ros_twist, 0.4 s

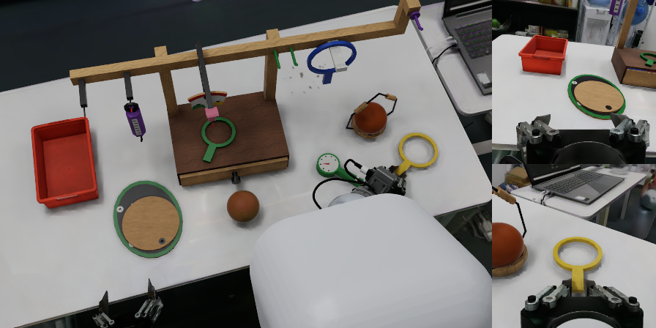R 464 -433 20, 46 -68 -58, -83 -56 1, 17. L 345 226 78, 88 -9 -47, -2 -99 14, 90. Camera -31 79 1314, 42 -12 -90, -27 -96 0

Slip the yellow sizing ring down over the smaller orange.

right_twist: {linear: {x: -0.042, y: 0.065, z: 0.130}, angular: {x: 0.00, y: -0.10, z: 0.34}}
right_gripper: {position: 0.000}
left_twist: {linear: {x: 0.000, y: 0.000, z: 0.000}, angular: {x: 0.00, y: 0.00, z: 0.00}}
left_gripper: {position: 0.090}
